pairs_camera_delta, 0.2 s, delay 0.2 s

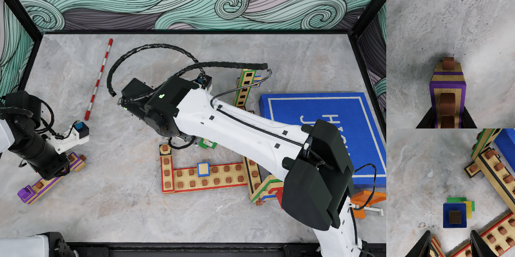R -2 -13 672, 23 0 97, 88 44 -20, 49. L -342 102 701, 2 45 89, 73 61 -32, 31. Camera 717, 0 -45 -89

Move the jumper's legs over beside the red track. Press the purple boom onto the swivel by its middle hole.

R: position x=+13 y=-24 z=-56 rotation rx=-1.2 ry=+1.3 rz=+0.2 grip=+1 | L: position x=+0 y=+0 z=+0 rotation rx=+0.0 ry=-0.1 rz=-0.1 grip=-13
